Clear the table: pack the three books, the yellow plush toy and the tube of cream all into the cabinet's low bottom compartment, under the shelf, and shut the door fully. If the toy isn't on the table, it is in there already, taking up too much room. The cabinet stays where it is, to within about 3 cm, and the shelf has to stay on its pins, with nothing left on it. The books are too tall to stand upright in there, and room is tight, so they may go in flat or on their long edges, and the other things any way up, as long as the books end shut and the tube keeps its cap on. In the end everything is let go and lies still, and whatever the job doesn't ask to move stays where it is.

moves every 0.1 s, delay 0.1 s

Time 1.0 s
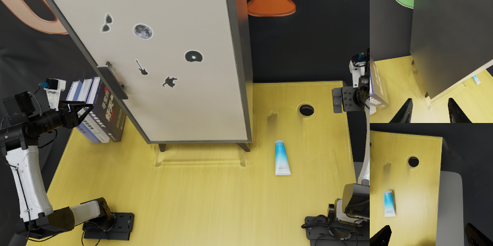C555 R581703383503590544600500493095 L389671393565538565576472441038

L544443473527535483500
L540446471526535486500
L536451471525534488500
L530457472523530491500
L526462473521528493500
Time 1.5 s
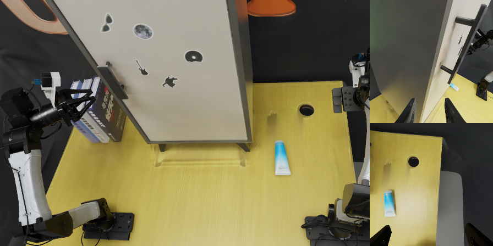C555 R581703383503590544600500493095 L402654386590509543544485411038

L519471478516522495500
L515479484512517497500
L509489491507510498500
L505495494503506499500
L502498495501504500500
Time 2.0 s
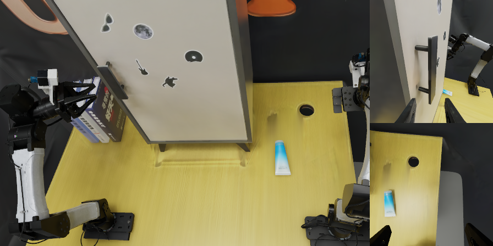C555 R581703383503590544600500493095 L408647382596500527527498404038

L502498495500503500500
L501499495
L501498495
L501498495
L501498496
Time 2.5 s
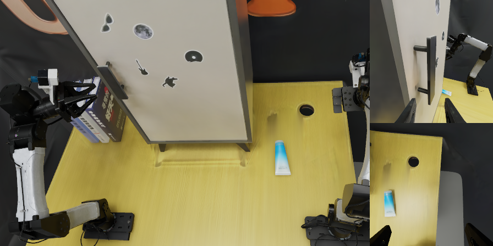C555 R581703383503590544600500493095 L408647382597500525525498403038

L501498497
L501499498
hold
hold
hold
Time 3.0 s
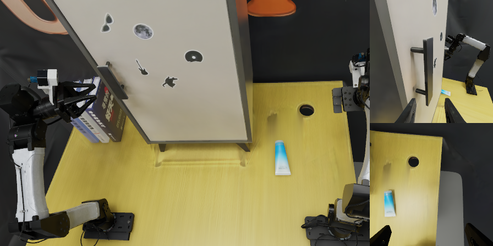C555 R581703383503590544600500493095 L408646381597500524524499403038

L512500506500498500500
L524499513501496500500
L531499515501496500500
L529499519501494500500
L526500519501494500500
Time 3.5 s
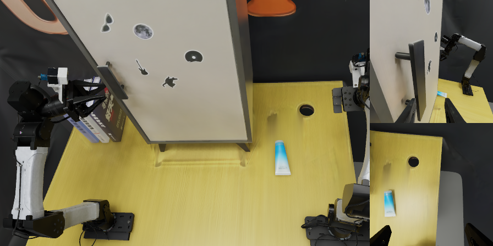C555 R581703383503590544600500493095 L418647381598501519519497402038

L525500516501495500500
L520502505500497500500
L508503499499494500500
L498501489500490500500
L496503482500489501500
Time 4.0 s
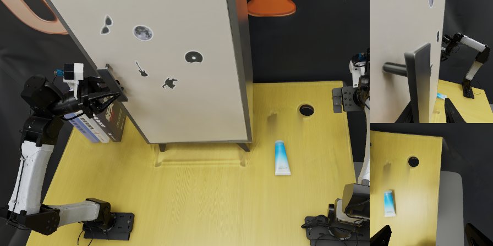C555 R581703383503590544600500493095 L425647381598501522522497402038

L499505474499488501500
L500506470499487502500
L503507469499487501500
L503507472500486502500
L503508477499488502500
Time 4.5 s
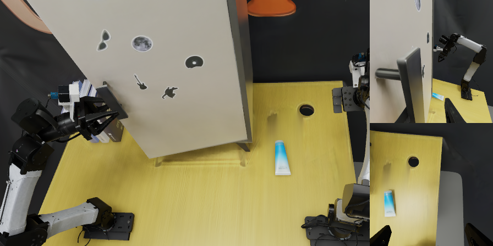C555 R581703383503590544600500493095 L427646361597501526526499403038

L502509482499489503500
L489509485499495502500
L479510486498500503500
L468506491499500501500
L467504487499503500500
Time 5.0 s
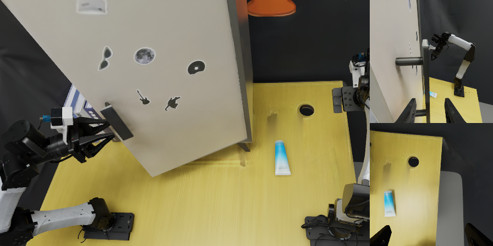C555 R581703383503590544600500493095 L422647349597502526526499403038

L473499488501505499500
L479495487502508498500
L486493494504510498500
L491492500506512499500
L492494518506514500500
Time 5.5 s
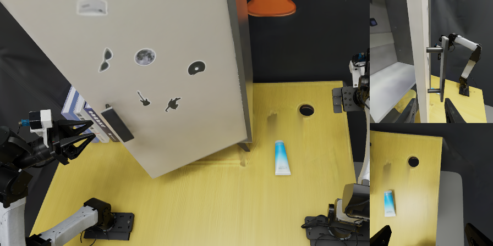C555 R581703383503590544600500493095 L411646352594499533533500406038

L492496537505515501500
L493500560503511501500
L494502570502507500500
L512503554502505500500
L528502535502504500500
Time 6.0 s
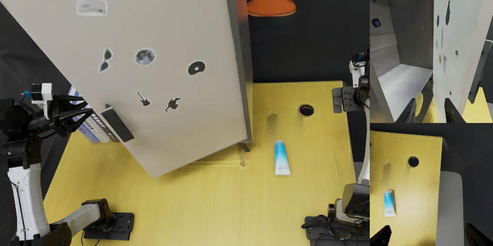C555 R581703383503590544600500493095 L409646375597500523523498403038

L534501510501503500500
L528497495503499500500
L517495489504495500500
L512496486503493500500
L510501483502492500500
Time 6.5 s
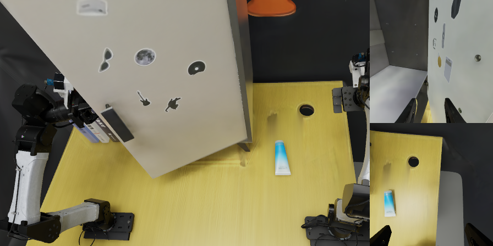C555 R581703383503590544600500493095 L421647372599501514514496401038

L511505480502491500500
L514512478501491500500
L517517477500491500500
L519519479500491499500
L520518482500490499500
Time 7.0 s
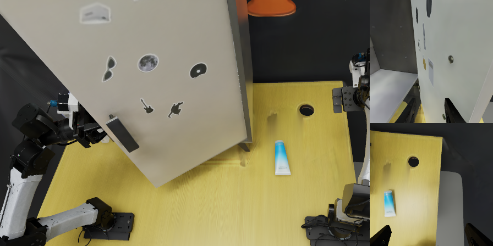C555 R581703383503590544600500493095 L428649354599499512512500401038

L521515485501489497500
L524512488501488496500
L528512487501488495500
L531509484500488494500
L538511479500490494500
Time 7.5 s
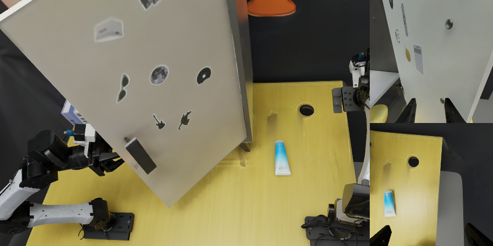C555 R581703383503590544600500493095 L439657337600500508508499400038

L546513476499491494500
L554517475499493495500
L558520474499494495500
L560519475499496494500
L559517475499498494500
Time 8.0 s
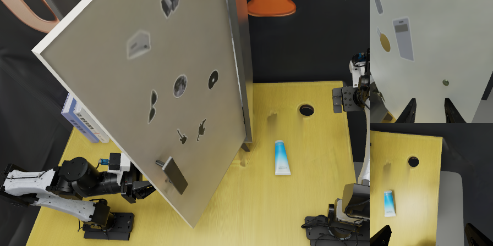C555 R581703383503590544600500493095 L461668322600502507507500400038

L557517479499499494500
L553512482498499493500
L545508488498498493500
L539504492498498493500
L530497496498498493500
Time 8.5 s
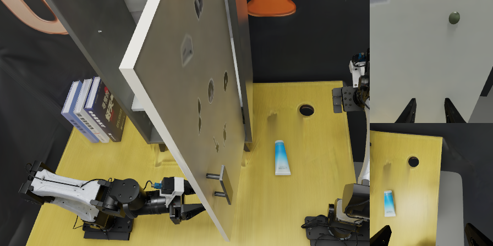C555 R581703383503590544600500493095 L483683313600506504504501400038

L525492499498498493500
L523490500499498494500
L522491501499498495500
L516492502499498495500
L509492503499498495500
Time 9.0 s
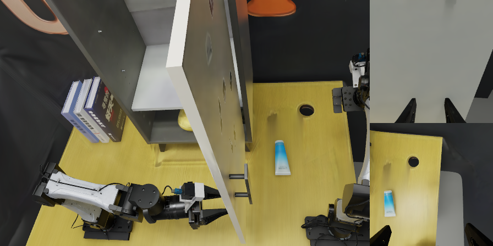C555 R581703383503590544600500493095 L492685311600506504504501400038

L504491505499497495500
L503490505499497495500
L503491505499498496500
L503491505499498496500
L503492504499498496500
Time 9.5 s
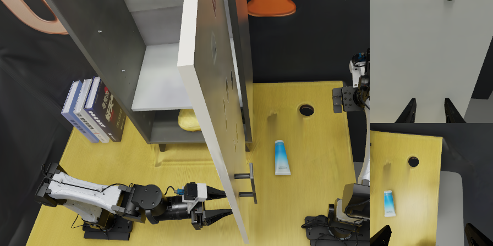C555 R581703383503590544600500493095 L492684311600504504504501400038

L502495504499498497500
L501498504
L501500504
L500501503
L500502502
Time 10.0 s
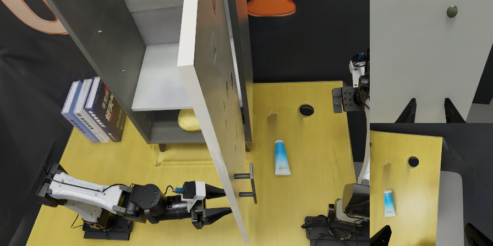C555 R581703383503590544600500493095 L492682311600500505505500400038

L500502501
L500502500
L500502500
L500502500
L500502500
L500502500
L500502500
L500502500
hold
L486503509500495500500
L472504517499491499500
L462514535497483499500
L459516548496477497500
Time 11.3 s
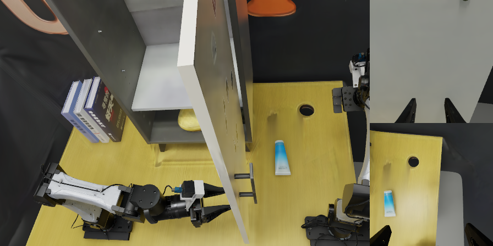C555 R581703383503590544600500493095 L487687316599504513513501401038

L462520559495472495500
L465528566495469496500
L466534570495467497492
L464533569495467496492
L463531568496467495465
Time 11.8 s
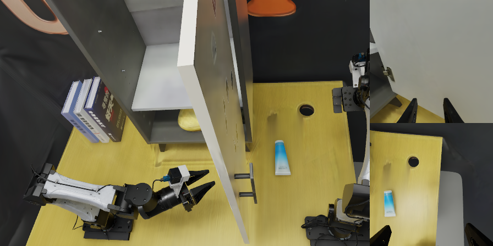C555 R581703383503590544600500493095 L475702340587506548548499412031

L461531566496467495469
L461531564497468495488
L462534562497469496500
L464538558498471498500
L465538554498473499500
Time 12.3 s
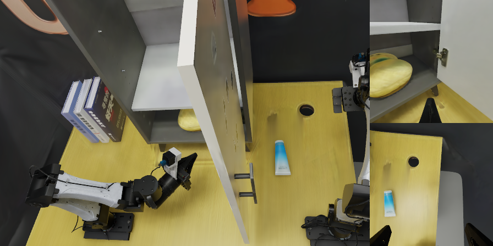C555 R581703383503590544600500493095 L461717365561508579579498439000

L468533547498477499500
L470530542499479499500
L475527532499484500500
L480527525499488502500
L487517514499493501500
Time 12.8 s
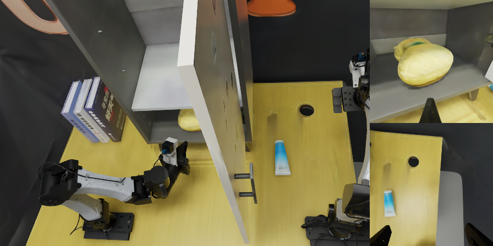C555 R581703383503590544600500493095 L451730382538511592592501462000

L492509506499496500500
L495504500
L495503499
L496503499
L496503499
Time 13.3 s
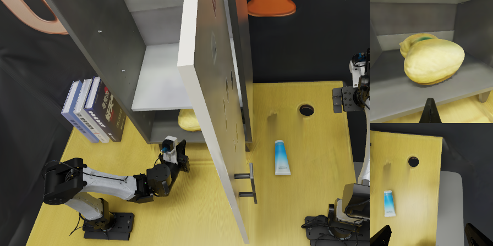C555 R581703383503590544600500493095 L450731384535511593594501465000

L496503499
L497503499
hold
hold
hold
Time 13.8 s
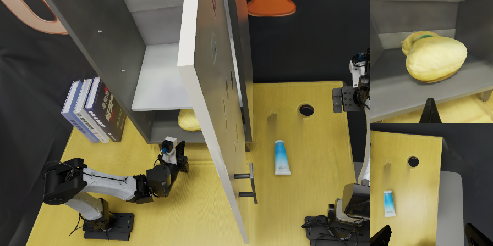C555 R581703383503590544600500493095 L449732384534511593594501466000

hold
L500497512501504499500
L499496525501508499500
L494496538501508500500
L492495542501508500500
L489495542501504500500
L485497542501499500500
